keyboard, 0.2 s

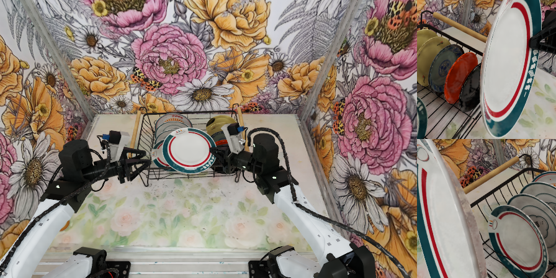R 16 588 433, -84 21 50, 54 26 80, 4. L -200 579 395, 87 20 46, 49 -27 -83, 50. Camera 882, 0 77 63, 100 0 0

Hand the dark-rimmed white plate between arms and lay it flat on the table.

R> x4 L> d23 f5 w14 k1 l1
